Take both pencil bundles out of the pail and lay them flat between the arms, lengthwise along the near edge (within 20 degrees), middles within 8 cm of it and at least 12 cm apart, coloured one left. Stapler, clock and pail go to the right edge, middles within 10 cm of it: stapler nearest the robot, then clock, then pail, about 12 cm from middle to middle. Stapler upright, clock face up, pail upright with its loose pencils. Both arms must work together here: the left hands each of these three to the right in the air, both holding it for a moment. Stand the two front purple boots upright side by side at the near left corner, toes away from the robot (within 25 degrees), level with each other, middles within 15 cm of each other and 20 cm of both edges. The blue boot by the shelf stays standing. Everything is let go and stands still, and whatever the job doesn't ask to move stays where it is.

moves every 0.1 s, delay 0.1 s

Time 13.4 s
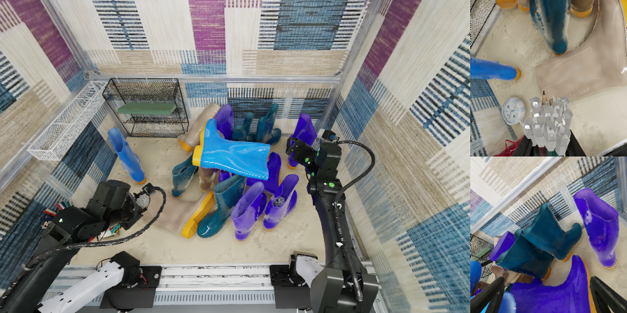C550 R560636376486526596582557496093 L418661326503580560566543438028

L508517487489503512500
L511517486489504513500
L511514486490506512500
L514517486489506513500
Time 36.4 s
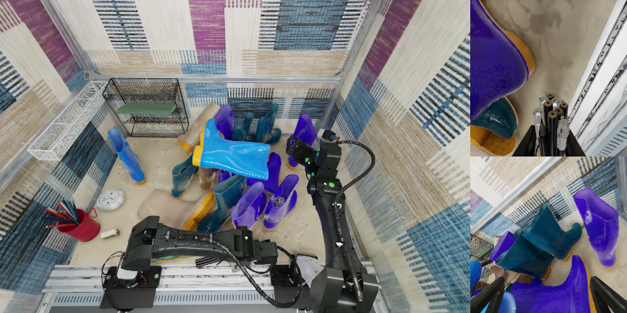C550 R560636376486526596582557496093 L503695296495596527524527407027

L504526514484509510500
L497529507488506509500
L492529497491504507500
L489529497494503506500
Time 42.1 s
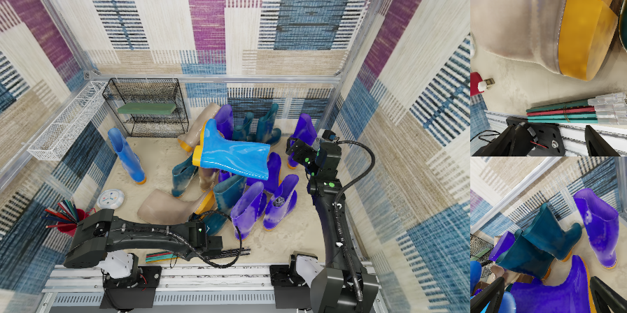C550 R560636376486526596582557496093 L443694304452582531580555476070

L464488512512485501500
L461487512514484502507
L459487513515482502507
L464489512512486503500
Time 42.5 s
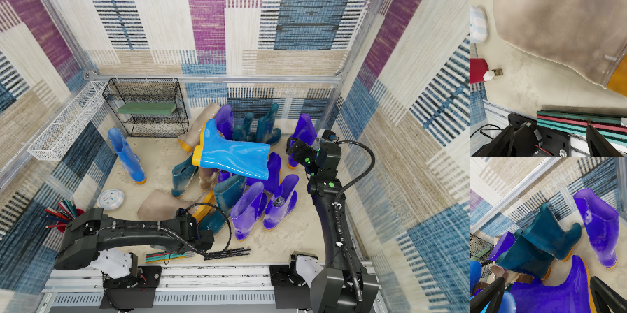C550 R560636376486526596582557496093 L433693307447579530582557496075

L463488513513484503500
L462489514514483503500
L455490516516479504516
L453490516517478505516
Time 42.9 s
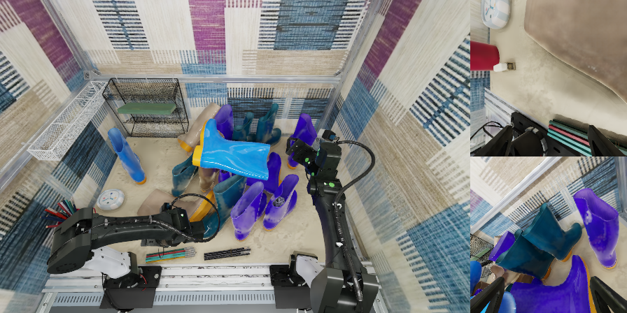C550 R560636376486526596582557496093 L422692310440576526580557519080

L455490516517479505509
L457491516517479505500
L458491517518480505500
L461492518518480505500
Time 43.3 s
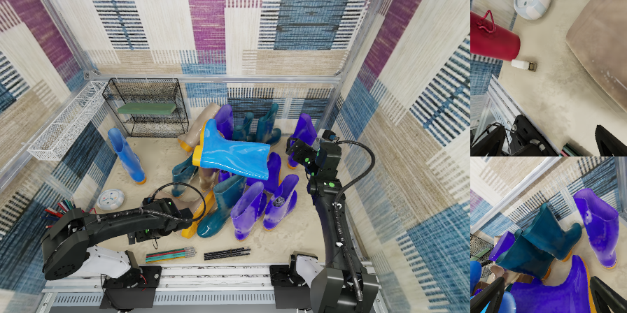C550 R560636376486526596582557496093 L409691314431570517569556546092

L462493518519481505500
L463493518519481505500
L464494517519481506500
L464493517520481506500
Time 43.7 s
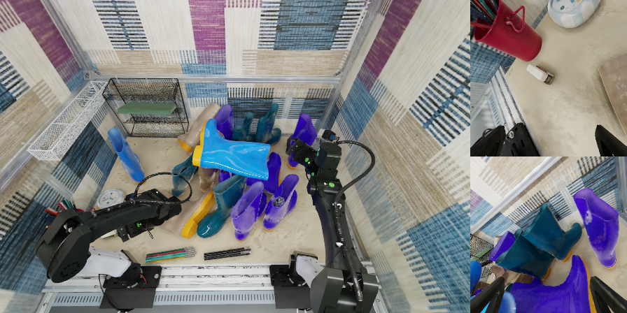C550 R560636376486526596582557496093 L397691318425566507551551569092

L465493517519481506500
L465494516519481507500
L465494517518480507500
L465493518518480507500
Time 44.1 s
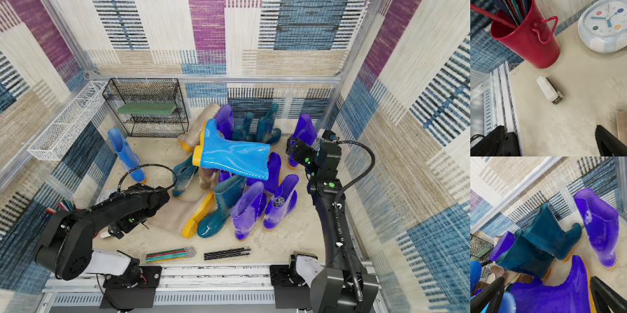C550 R560636376486526596582557496093 L386691321422563497530541586092

L465492519519480508500
L465491520520481508500
L467492518519482508500
L470492516517484508500
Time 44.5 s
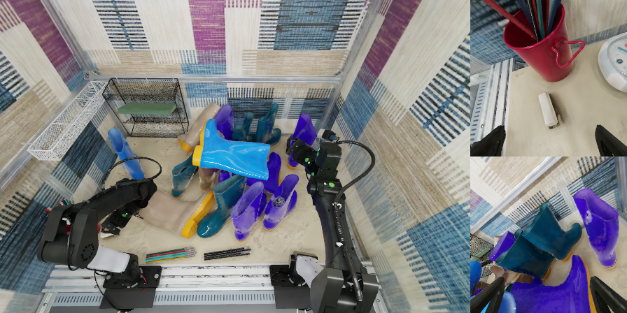C550 R560636376486526596582557496093 L375691323422561486506530595092

L474492514515487508500
L482492512511492507500
L484491510509493506500
L485491509508494506500
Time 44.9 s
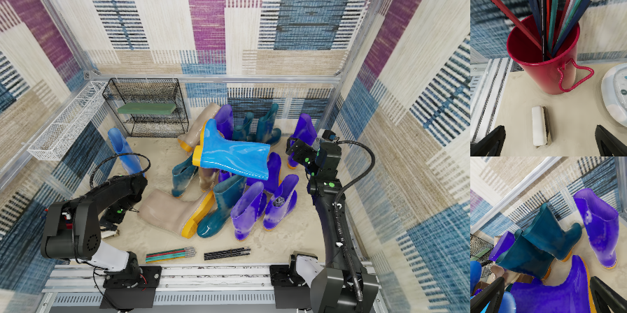C550 R560636376486526596582557496093 L369692326423560481491520598092

L484492507508493506500
L485492506508494506500
L486492506507494506500
L485492507507494506500
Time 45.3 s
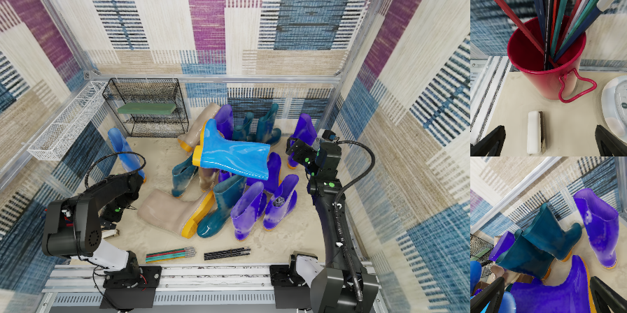C550 R560636376486526596582557496093 L366692326424561477483515597092

L486492507507495506500
L488492506506497506500
L491491506505499506500
L493491506504500505500
